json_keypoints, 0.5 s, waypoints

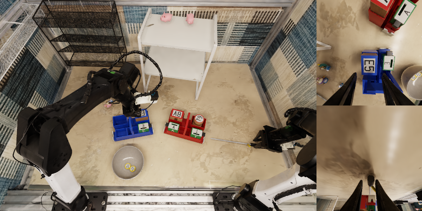R 231 -439 22, 6 28 -96, -98 18 -1, 29. L 349 97 124, 8 -26 -96, -98 -19 -3, 52. Camera -2 0 744, 52 1 -86, 0 -100 -1
{"right": {"points": [223.5, -472.0, 137.2, 254.6, -443.3, 22.3, 206.6, -434.6, 21.8]}, "left": {"points": [339.7, 127.8, 239.0, 314.0, 89.8, 122.4, 384.6, 103.6, 124.6]}}

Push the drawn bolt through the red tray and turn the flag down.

{"right": {"points": [220.9, -471.8, 132.6, 251.6, -442.8, 17.7, 203.9, -434.9, 17.1]}, "left": {"points": [339.6, 127.8, 239.2, 314.4, 89.8, 122.7, 384.4, 103.4, 124.9]}}
